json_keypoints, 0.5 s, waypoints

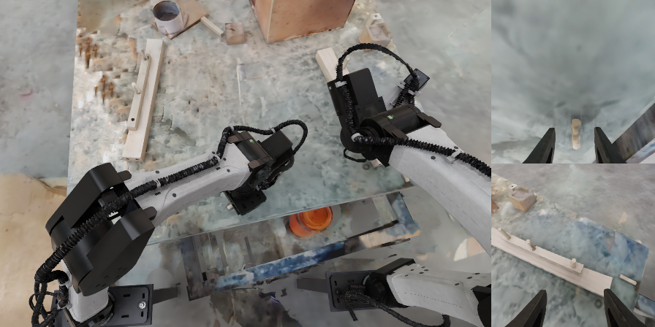R 342 -313 177, 52 -62 -59, -77 -64 0, 56. L 218 -5 22, -3 5 -100, -86 -51 0, 38. Camera 42 14 708, 36 -5 -93, -6 -100 4
{"right": {"points": [279.8, -238.3, 247.5, 370.9, -288.5, 176.7, 312.7, -337.1, 176.9]}, "left": {"points": [221.0, -10.6, 141.3, 192.9, -19.4, 21.5, 242.7, 9.7, 21.6]}}

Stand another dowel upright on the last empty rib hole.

{"right": {"points": [280.0, -238.2, 247.5, 371.2, -288.3, 176.6, 312.5, -337.3, 176.9]}, "left": {"points": [220.4, -10.4, 134.3, 190.1, -16.9, 14.8, 240.0, 12.3, 14.5]}}
